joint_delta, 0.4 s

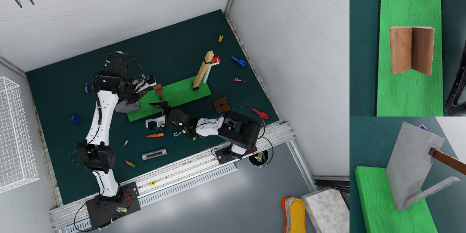R joints 47 99 33 45 0 -43, 299 24 90, 63 69 -36, 71 -31 63, 91. L joints -27 121 117 -70 28 60, 380 24 169, 0 -53 -85, -100 0 -1, 8. Camera 9 12 1093, 23 -8 -97, -34 -94 0

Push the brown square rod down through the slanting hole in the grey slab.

L508489470514502508492
